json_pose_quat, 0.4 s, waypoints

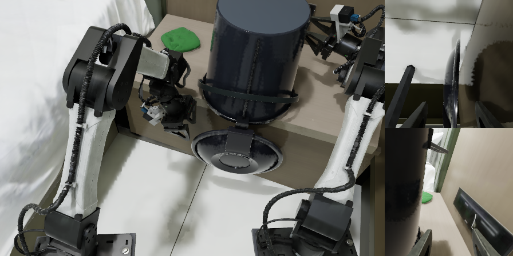R 553 -343 161, 64 76 10, 71 -64 29, 49. L 358 1 -39, -12 -39 -91, 95 -31 1, 59. Camera -196 12 702, 60 -2 -80, -4 -100 0
{"right": {"position": [0.553, -0.343, 0.161], "rotation": [0.210, -0.559, -0.371, -0.711], "gripper": 0.049}, "left": {"position": [0.358, 0.001, -0.039], "rotation": [0.126, 0.791, 0.575, -0.165], "gripper": 0.059}}

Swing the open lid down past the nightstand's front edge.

{"right": {"gripper": 0.050}, "left": {"position": [0.358, -0.001, -0.021], "rotation": [0.134, 0.795, 0.567, -0.170], "gripper": 0.060}}
